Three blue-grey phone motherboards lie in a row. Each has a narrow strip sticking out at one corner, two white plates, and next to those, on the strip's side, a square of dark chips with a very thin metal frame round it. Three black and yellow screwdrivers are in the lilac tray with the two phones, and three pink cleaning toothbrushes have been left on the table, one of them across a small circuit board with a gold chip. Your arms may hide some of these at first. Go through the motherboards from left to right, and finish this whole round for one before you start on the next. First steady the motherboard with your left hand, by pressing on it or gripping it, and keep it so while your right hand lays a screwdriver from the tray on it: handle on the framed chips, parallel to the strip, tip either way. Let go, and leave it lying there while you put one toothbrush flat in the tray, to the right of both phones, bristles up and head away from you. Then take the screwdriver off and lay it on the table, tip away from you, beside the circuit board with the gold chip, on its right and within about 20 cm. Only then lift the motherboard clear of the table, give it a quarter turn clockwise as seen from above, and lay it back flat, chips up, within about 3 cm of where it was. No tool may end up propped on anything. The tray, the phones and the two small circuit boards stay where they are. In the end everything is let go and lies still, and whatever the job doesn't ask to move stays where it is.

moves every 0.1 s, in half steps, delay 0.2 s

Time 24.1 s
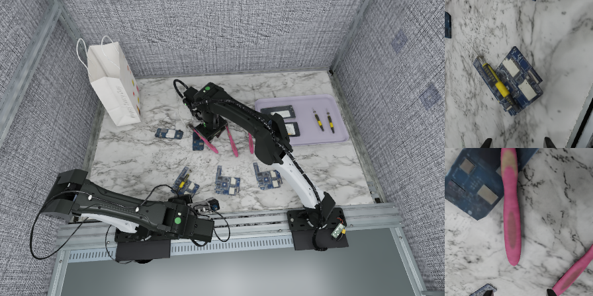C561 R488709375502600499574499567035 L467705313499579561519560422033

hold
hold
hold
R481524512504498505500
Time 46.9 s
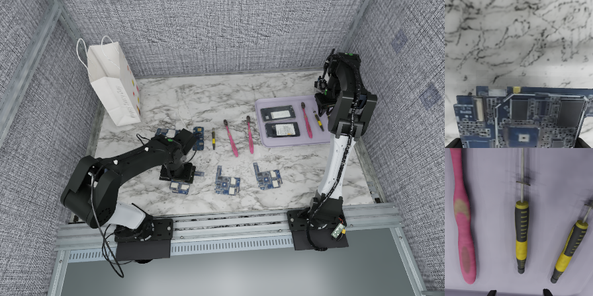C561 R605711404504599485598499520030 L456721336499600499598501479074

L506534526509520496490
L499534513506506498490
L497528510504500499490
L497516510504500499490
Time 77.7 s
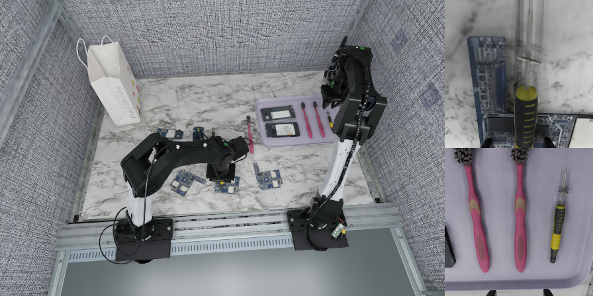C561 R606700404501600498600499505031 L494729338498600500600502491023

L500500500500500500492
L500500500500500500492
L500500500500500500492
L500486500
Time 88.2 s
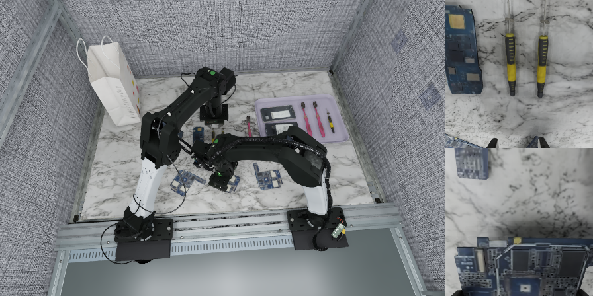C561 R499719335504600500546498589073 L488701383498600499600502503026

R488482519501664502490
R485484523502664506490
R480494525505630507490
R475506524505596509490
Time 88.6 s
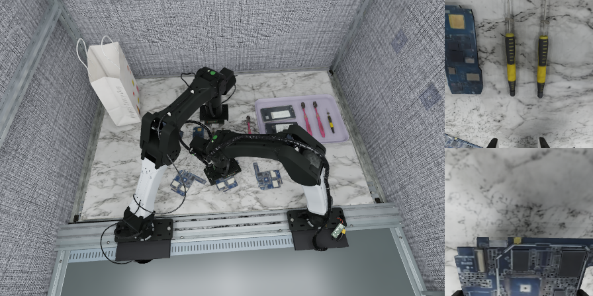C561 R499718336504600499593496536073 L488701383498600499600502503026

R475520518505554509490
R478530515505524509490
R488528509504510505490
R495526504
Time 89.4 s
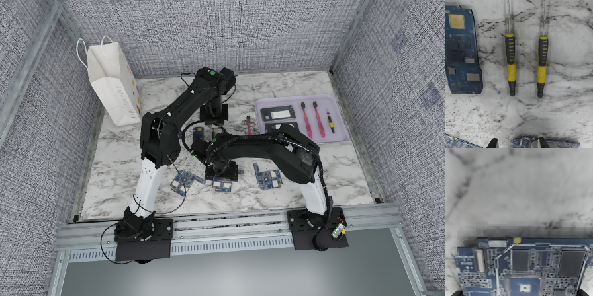C561 R497726337503600498600497492074 L488701383498600499600502503026

R496496506
R497496503
R497496503
R497496503
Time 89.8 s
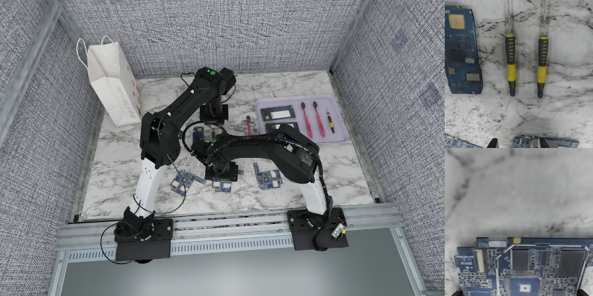C561 R497726337503600498600497492074 L488701383498600499600502503026

R499496503
R499496503
R499496503
R499496503
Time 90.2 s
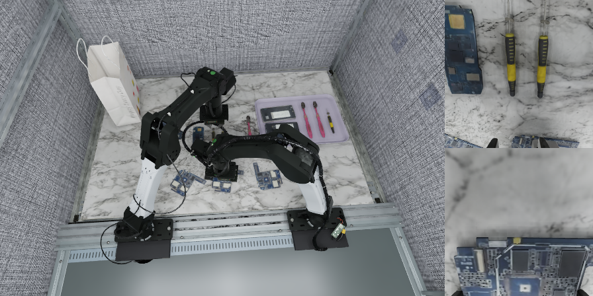C561 R497726337503600498599497490074 L488701383498600499600502503026

R499496503
R499496503
R499496503
R499496503
R498496501
R498496501
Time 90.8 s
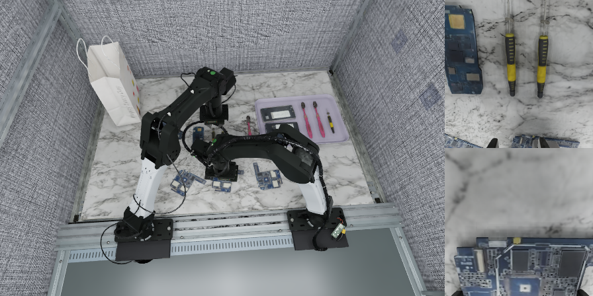C561 R497726337503600499599497490074 L488701383498600499600502503026

R498496501
R498496501
R498496501
R498496501
R498496501
R498496501
R498496501
R499496503
R499496503
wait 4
R500498500498500501519
R499498498498500501519
R499486498498500501514
R499472498
R502442499
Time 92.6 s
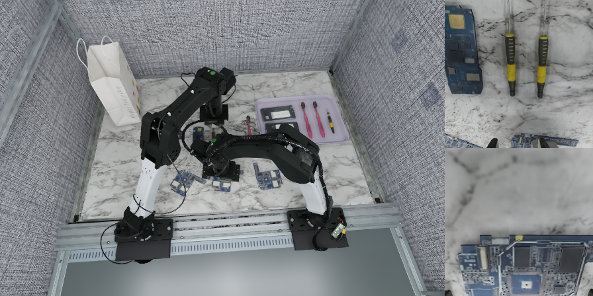C561 R497726337502600500599498490091 L488701383498600499600502503026

R506416500
R554412507
R606424513495496498500
R656458517491494493500
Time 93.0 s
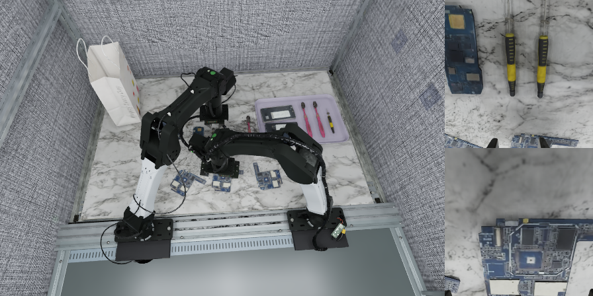C561 R496717339500600501600500490091 L488701383498600499600502503026

R677488516490492491500
R674508519488488492460
R664512525490484495460
R652510540489482500461 L513504482504516494474
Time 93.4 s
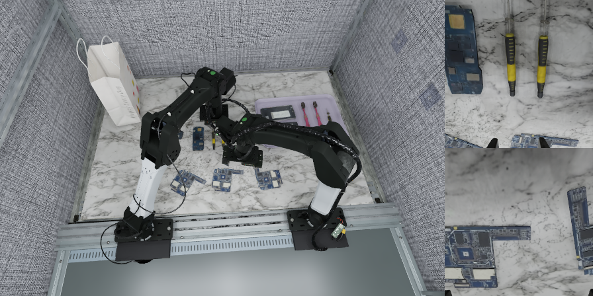C561 R519707344501600500599499487082 L488701383498600499600502503026

R647510549489480500481 L528508466509532490474
R642510557489478500490 L550510434519562482490
R639510561487476501500 L581492420534586470500
R634510565487474501500 L603482416547602461500
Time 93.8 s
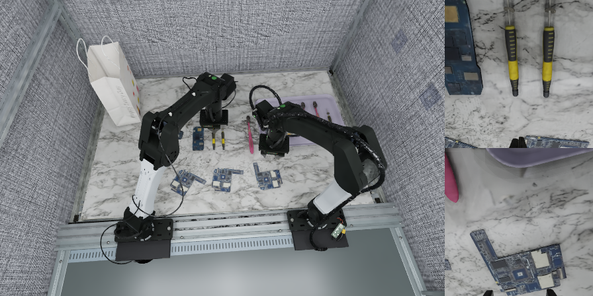C561 R546707354502600498599498486035 L488707378497600497600503496000

R627508576487474501500 L615480424555608458500
R621512587488474502500 L619490429560610462500
R621512589488474502500 L619498431564610465500
R623514588485476501500 L619496431570608471500
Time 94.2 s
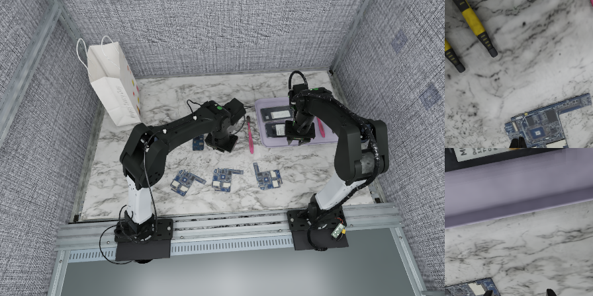C561 R570705367502600496599497489035 L500709359509599509586497449000

R623514586485478501500 L619490431575606473500
R621516582484480502500 L619482436581600476500
R622516578484480502500 L616478439583594477500
R618524573482482503500 L598470460575574478500
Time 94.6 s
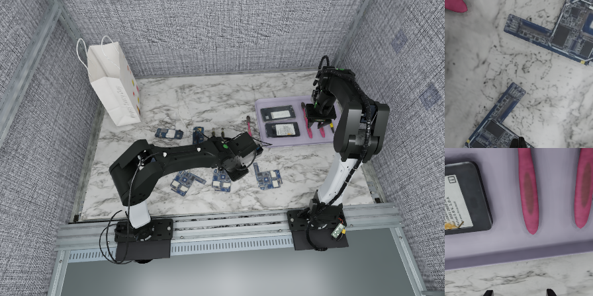C561 R592704386503600495600497494035 L515715342527594522545508411000

R614532568481484505500 L583464477564558478500
R585546545479486506500 L560454501545534478500
R558556523479490508500 L541456517532516482500
R520548490478490509500 L526460518520506484500
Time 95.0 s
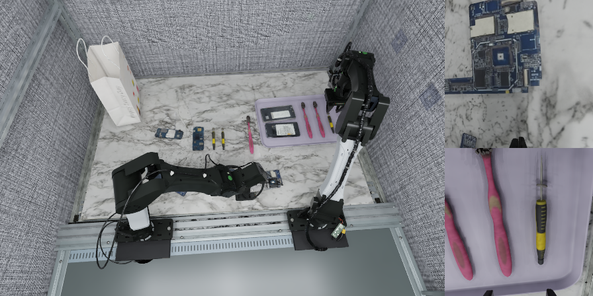C561 R614704405505600496600495498035 L528717330542585533506533406000

R498536479481492507500 L520466514514502486500
R487528477483494506500 L517470511510502488500
R487526483488496507500 L514472510508502488500
R489526487489498506500 L512474508507502489500
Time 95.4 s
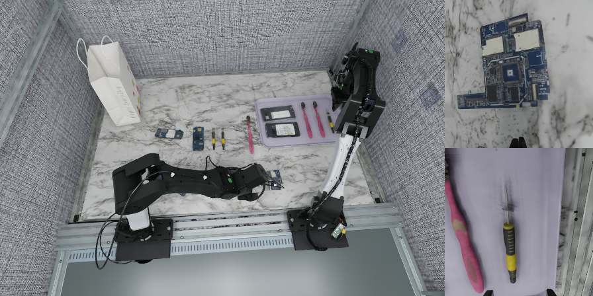C561 R620708407504600492600496501034 L530715331545581537503540409000

R490526491491498505500 L508478503505500490500
R493526492491498505500 L507484502502500493500
R495524491493500503500 L504492500
R495520493493500503500
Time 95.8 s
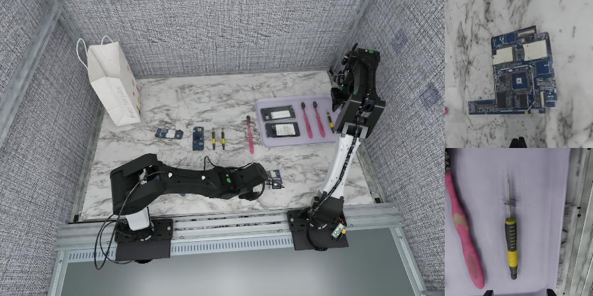C561 R620708406504599490600496502034 L532712332549578539504543410000

R497510497
hold
R500494504
R500490506
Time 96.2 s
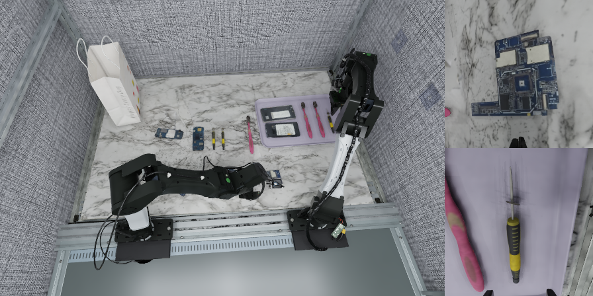C561 R619712405502599485600498502034 L532711332550577540505543410000

R500490504
R501494502
hold
hold
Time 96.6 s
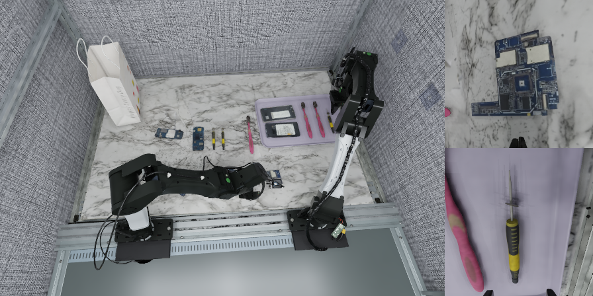C561 R619711405503599486600498502034 L532711332550577540505543410000

R500524511506498500500 L542480514520496462500
R502548523512494498500 L582458531542492424500
R499560513510494498500 L562510523536494442500
R498542511512496498500 L535564508521498471500
R499514513514496497500 L508576503509500495500
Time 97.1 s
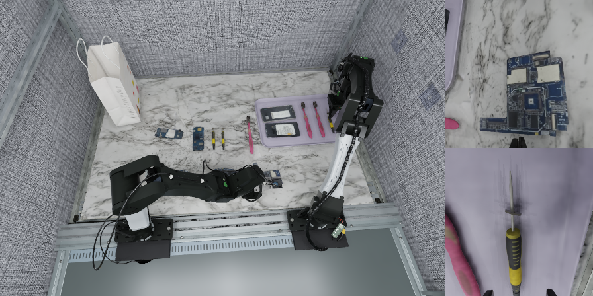C561 R619719404501599483600499503034 L537710334560565546513549414000

R499494513514498497500 L494572500502500506500
R499494509510498498500 L492550501503500507500
R498498505508498499500 L492542501501500508500
R497500503504498500500 L491534499502500506500
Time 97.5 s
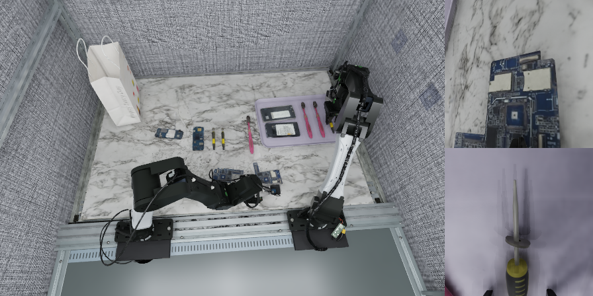C561 R618725402501598483600499504034 L538721334563561548515552416000

R496502500 L492526501
R496502500 L492520501
L492522501
L491522499
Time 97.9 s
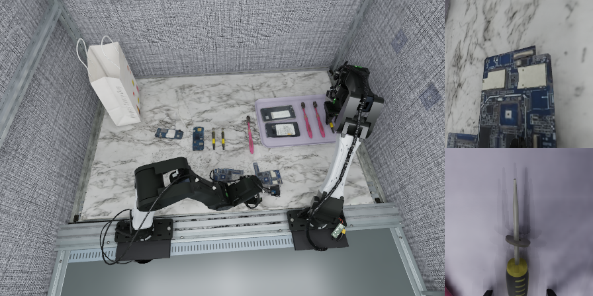C561 R618725402502599484600499504034 L538723334562562548514552416000

R496502500 L489524500
R496502500 L489522500
L494514500
L498504501
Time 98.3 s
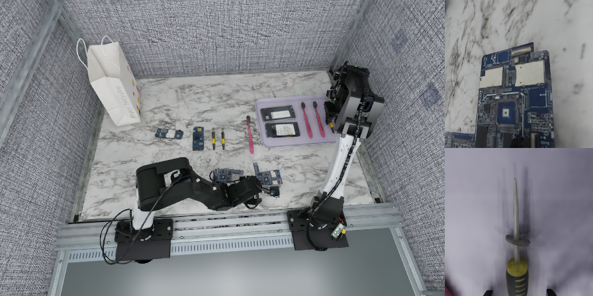C561 R618725402502599484600499504034 L538724334562562548514552416000

L498504501
L497504499
L497504499
L497504499
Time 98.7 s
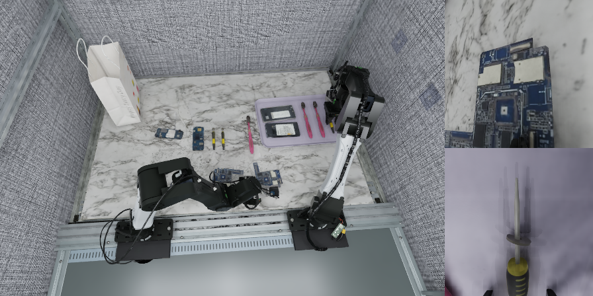C561 R618725402502599485600499504034 L537725334562561549514553416000

L497504499
L497504499
L497504499
L497504499
L497504499
R496502500 L497504499
R496502500 L497504499
R496502500 L497504499
L497504499
L497504499
L497504499
L497504499
L497504499
L497504499
L497506499
L497510499
L497510499
L497510499
L497510499
L497510499
L497508497
L495508498
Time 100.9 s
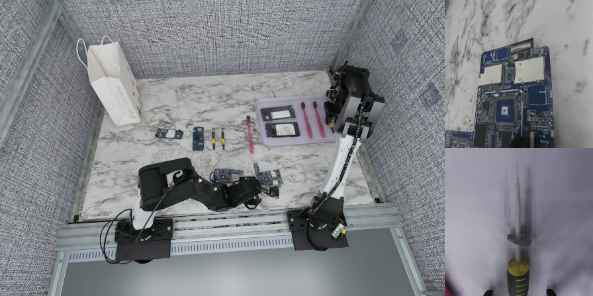C561 R618725402502599485600499504034 L538725334562561550515553417000

L495508498
L495508498
L495508498
L495508498
L495508498
L495508498
R497500499498500501466 L495508498
R497500499498500501466 L495508498
R502500499497500499486 L495508498
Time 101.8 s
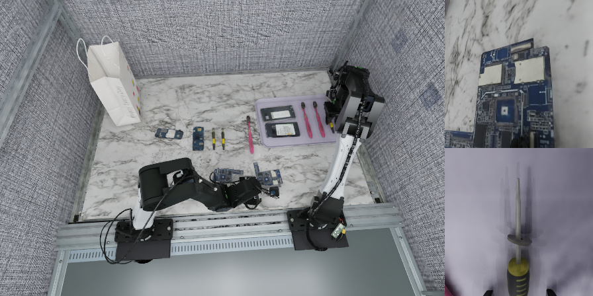C561 R618725403502599485600499504034 L538725334562561550515553417000

R504500499497500499493 L495508498
R507500497499502498493 L495508498
R508500499499502498493 L495508498
R508500499 L495508498
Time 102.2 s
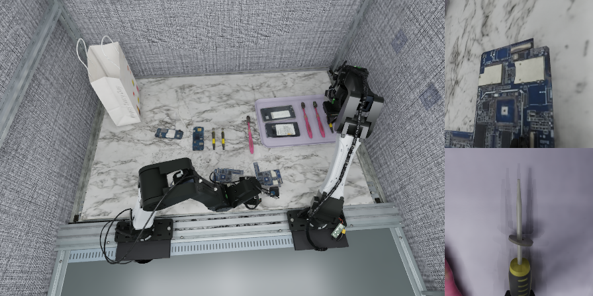C561 R617725403501599485600500505008 L538725334562561550515553417000

R508500499 L495508498
R506488500 L495508498
R504474500 L495508498
R502446499 L496508500
R500420496 L495508498
R464414467499498498493 L495508498
R429416437 L495508498
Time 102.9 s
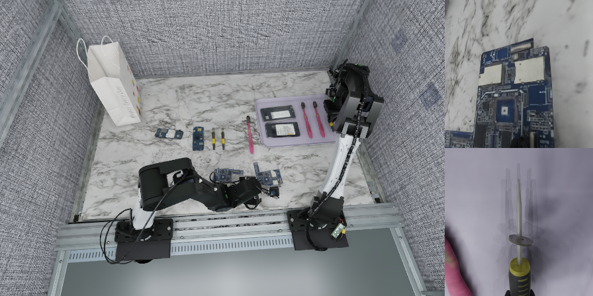C561 R617722403501599485600500505008 L538725334562561550515553417000

R394428408499496498493 L495508498
R378432416511494494493 L495508498
R377446425517496494493 L495508498
R381464430519498495493 L495508498
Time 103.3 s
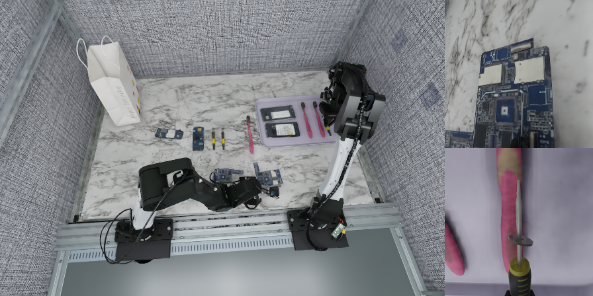C561 R605715390500597477600502508008 L538725334562561550515553417000

R384474431518502497493 L495508498
R380478428516502498493 L495508498
R378476427517504500493 L496508500
R375478424517504500493 L496508500
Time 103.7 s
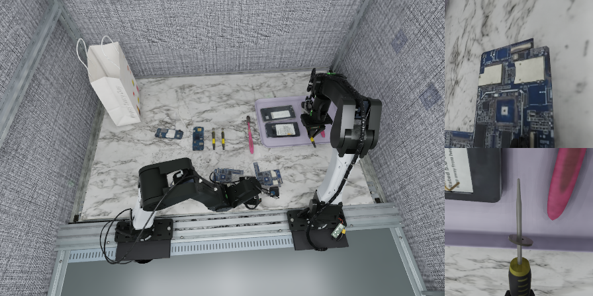C561 R584711375503597478599500515008 L538725334562561550515553417000

R375480419515506501493 L495508498
R376482417511508502493 L495508498
R379490418511510502493 L495508498
R383498418510512505493 L495508498
